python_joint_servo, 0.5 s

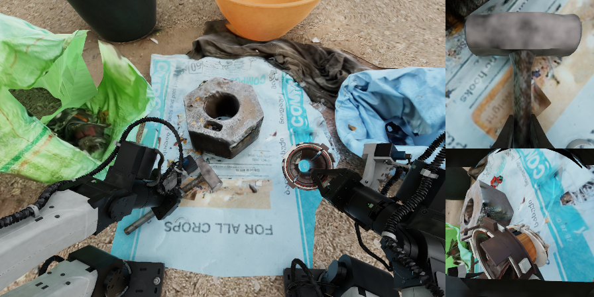R joints -22 31 21 -38 -36 23, 208 -206 124, 71 35 -61, -22 -71 -67, 20. L joints -19 65 19 -19 15 29, 196 119 20, 30 -37 -88, -78 -63 0, 17. Camera 36 -17 556, 48 5 -88, 4 -100 -3
right.servo_j([-0.378, 0.543, 0.363, -0.670, -0.632, 0.407])
right.gripper.move(0.020)
left.servo_j([-0.326, 1.143, 0.337, -0.338, 0.254, 0.509])
left.gripper.move(0.017)

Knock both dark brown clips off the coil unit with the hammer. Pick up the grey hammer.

right.servo_j([-0.185, 0.725, 0.665, -0.705, -0.621, 0.512])
right.gripper.move(0.000)
left.servo_j([-0.338, 0.857, 0.412, -0.692, 0.156, 0.544])
left.gripper.move(0.000)
